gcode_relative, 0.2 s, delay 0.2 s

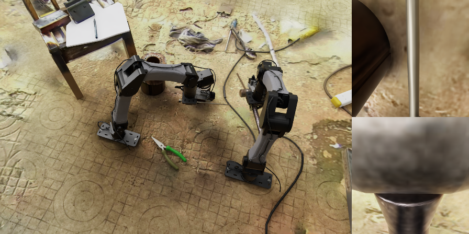R 299 -262 95, -1 0 -100, 42 -91 -1, 25. L 249 37 81, 18 2 -98, -96 -22 -18, 7. Camera -460 -131 1135, 49 16 -86, 32 -95 0

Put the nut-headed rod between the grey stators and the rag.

T1 G91 G1 X0.0 Y0.0 Z0.0 A0.0 B0.0 C0.0 S0.0
T2 G91 G1 X-0.4 Y-6.8 Z1.8 A0.0 B1.6 C2.1 S0.0
